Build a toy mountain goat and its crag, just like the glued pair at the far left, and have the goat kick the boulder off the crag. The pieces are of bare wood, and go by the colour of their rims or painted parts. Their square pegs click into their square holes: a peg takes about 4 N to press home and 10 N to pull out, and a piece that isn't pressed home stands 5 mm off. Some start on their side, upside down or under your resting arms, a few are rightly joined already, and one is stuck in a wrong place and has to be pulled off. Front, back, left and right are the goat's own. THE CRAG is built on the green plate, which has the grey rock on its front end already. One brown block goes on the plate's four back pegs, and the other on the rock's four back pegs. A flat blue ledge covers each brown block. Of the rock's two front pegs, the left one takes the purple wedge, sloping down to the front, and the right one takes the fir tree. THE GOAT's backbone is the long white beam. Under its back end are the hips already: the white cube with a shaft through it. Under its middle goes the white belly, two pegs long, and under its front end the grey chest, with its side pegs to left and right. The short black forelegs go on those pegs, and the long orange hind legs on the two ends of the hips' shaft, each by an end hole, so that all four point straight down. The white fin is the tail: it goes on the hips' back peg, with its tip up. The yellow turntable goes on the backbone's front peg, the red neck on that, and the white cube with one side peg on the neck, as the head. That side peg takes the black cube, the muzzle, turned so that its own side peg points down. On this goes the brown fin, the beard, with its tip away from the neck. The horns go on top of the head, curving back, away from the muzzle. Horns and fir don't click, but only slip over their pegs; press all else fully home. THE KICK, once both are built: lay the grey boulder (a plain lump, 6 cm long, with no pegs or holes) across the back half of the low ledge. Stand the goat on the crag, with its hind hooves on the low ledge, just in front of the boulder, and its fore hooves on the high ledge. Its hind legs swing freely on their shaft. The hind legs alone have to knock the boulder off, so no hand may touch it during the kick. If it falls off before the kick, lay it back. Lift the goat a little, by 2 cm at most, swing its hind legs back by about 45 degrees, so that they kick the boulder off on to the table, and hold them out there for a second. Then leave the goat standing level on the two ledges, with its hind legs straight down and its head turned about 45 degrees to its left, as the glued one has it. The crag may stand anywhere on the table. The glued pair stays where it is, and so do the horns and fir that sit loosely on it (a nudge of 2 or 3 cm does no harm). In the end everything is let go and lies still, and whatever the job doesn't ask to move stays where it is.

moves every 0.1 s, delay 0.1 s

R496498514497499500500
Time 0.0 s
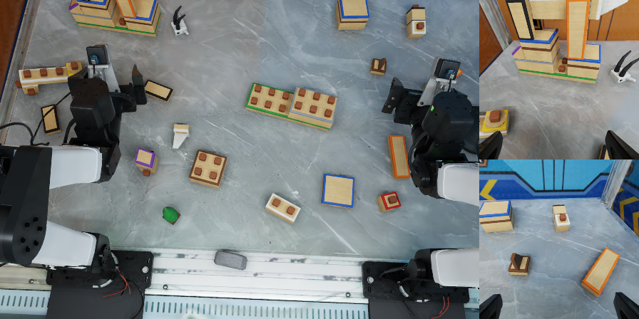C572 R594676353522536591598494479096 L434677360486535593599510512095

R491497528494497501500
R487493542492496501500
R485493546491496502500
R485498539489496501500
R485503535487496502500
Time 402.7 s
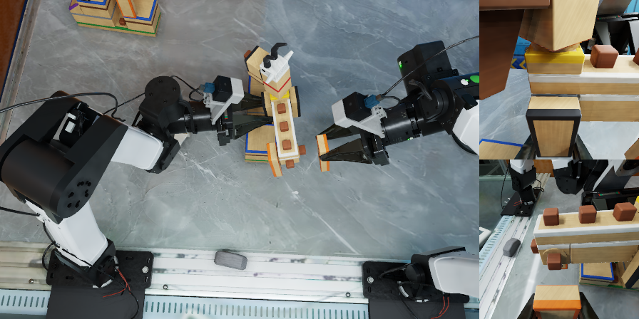C572 R535651308412547490491505600032 L515661328599501511511501401032

R500497500
hold
hold
hold
R497501500
R494502500501500501490
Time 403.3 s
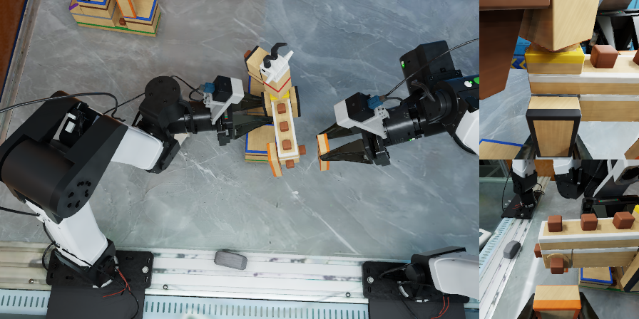C572 R535650308411546490491504600032 L515661328599501511511501401032

R492502500
R491502499502501501490
R493499500
R493499501
R492499503
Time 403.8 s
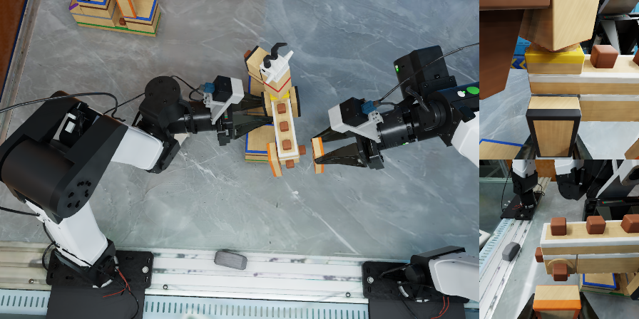C572 R532651307411545491491503600032 L515661328599501511511501401032

R493501502
R496501502
R499500503
R500500502
hold
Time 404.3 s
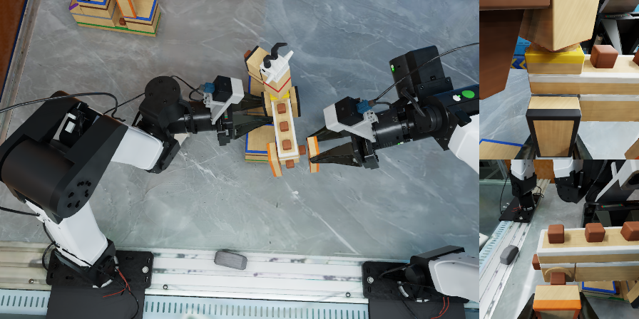C572 R531651307411544491491503600032 L515661328599501511511501401032

hold
hold
R500502501
R500502501
R500502501
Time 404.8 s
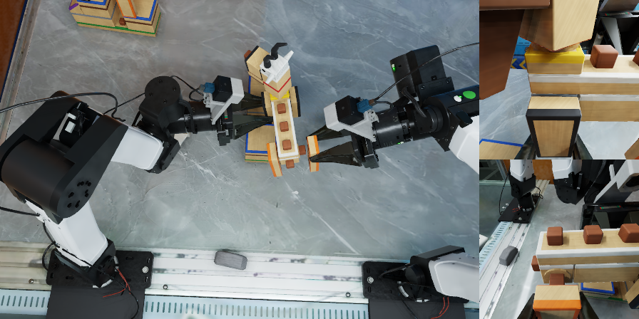C572 R530651307411544492492503600032 L515661328599501511511501401032

R501502501
hold
hold
hold
hold
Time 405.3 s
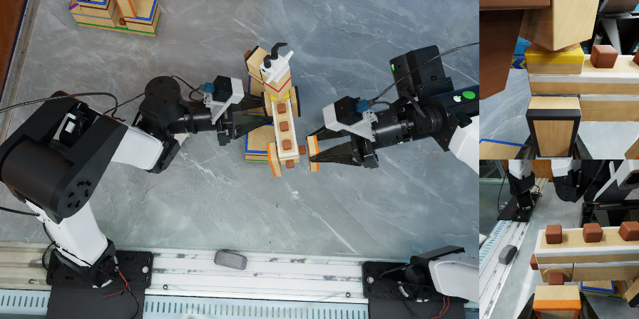C572 R530651307411545492492503600032 L515661328599501511511501401032

R499500500
R498500499500499501490
R496500499
R495501499
R494501499
R495500500
R496499501
R498499501
